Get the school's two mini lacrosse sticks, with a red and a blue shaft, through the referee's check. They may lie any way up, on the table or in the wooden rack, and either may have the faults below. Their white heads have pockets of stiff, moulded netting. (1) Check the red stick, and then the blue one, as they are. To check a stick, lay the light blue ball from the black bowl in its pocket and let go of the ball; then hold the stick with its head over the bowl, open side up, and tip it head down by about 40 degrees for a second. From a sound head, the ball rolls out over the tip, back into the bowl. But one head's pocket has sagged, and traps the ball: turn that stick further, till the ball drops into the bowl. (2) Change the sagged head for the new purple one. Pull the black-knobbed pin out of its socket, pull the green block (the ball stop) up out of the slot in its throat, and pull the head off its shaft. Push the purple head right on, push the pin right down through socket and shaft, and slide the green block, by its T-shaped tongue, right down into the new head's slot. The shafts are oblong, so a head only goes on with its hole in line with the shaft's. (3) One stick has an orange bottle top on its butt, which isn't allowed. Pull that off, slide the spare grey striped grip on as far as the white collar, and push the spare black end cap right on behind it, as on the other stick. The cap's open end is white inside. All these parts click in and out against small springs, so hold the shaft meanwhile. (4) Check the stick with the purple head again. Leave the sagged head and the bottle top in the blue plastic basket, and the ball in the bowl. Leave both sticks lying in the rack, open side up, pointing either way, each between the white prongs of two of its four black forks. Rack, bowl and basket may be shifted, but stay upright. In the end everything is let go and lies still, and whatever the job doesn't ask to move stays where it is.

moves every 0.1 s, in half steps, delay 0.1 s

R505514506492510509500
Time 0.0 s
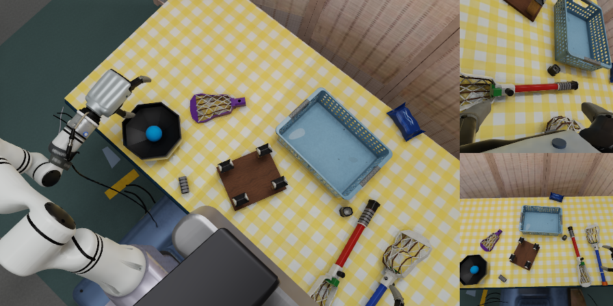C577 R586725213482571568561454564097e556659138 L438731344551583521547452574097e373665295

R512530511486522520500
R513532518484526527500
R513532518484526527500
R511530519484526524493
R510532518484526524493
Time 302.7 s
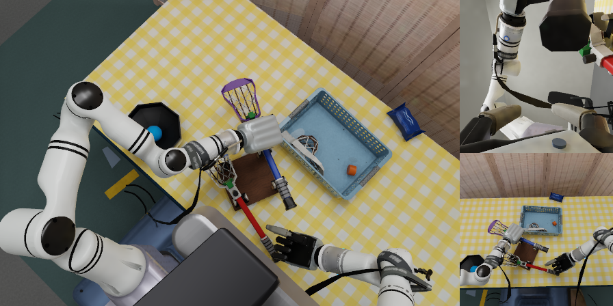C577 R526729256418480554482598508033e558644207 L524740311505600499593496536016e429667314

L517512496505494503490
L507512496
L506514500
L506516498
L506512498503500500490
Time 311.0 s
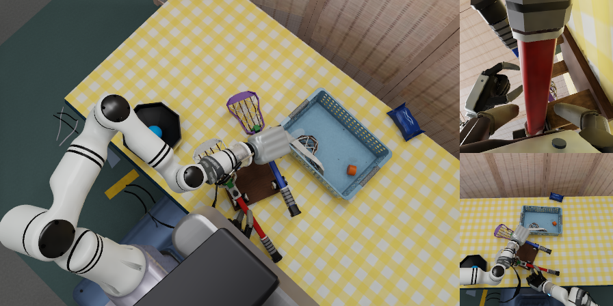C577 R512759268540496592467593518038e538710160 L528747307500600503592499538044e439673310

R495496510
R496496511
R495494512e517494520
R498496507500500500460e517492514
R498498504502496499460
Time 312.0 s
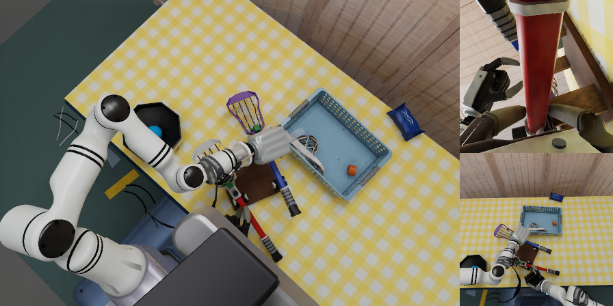C577 R511758271539496592467593518022e540709164 L528747307500600503592499538044e439673311

hold
hold
R502472493499498498490 L499494496485492504500
R507444486499494496490 L496486493474484509500
R506438498501482486490 L499478490469480510500
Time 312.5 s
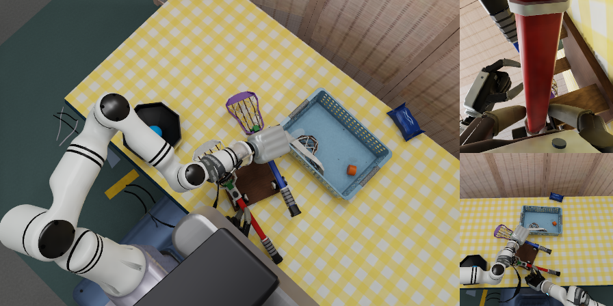C577 R511756270538498592467593516022e542708165 L528746307498600497591503542044e440671311

R506452510500472479490 L500478487469480510500
R504464517501470476490e565442552 L498480486469480510500
R504468520501470476490 L497480487468480512500
R501472520501468476490 L497480487468482512500
R504472520499468477490 L500478487468480512500
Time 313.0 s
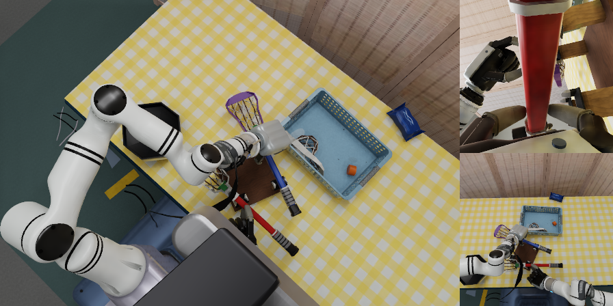C577 R511747271515495599480598508022e555696174 L526742304490595469581526553044e443660311

R504472520499470477490 L501478486468480512496
R503472521499470477490 L501478486469480510500
R501474520499470477490 L500478487468478509500
R504474520501470476490 L498478488468478512500
R503472521501470476490 L498480488468478512500
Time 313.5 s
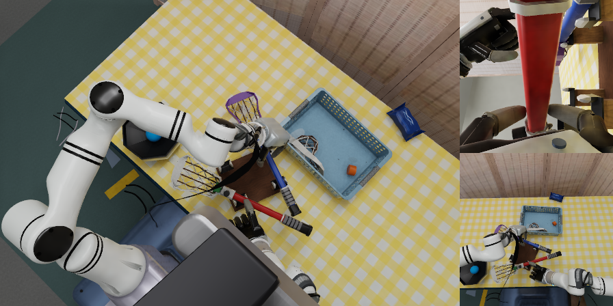C577 R511742274487498599499600502022e563680186 L525737301488582443568548556044e445655310

R503472521499470477490 L498480486468478512500
R503472521499470477490 L497482484468480512500
R504474523499470477490 L498482486468480512500
R501474523499470477490 L498482486468478512495
R501472523499472477490 L497482484468478512495
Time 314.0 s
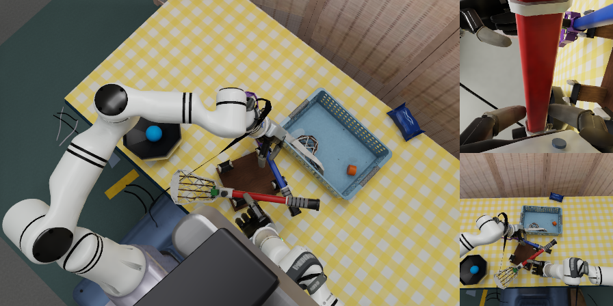C577 R511738278460507591519598501022e564667197 L525732299493562422552569550044e449655308

R500472521499472477490 L496482483468480512500
R501474523500470479490 L496484485468480512500
R501482517502482487490 L497484481468480512500
R502488509 L496486477468480514500
R498494504 L499494474478488508500
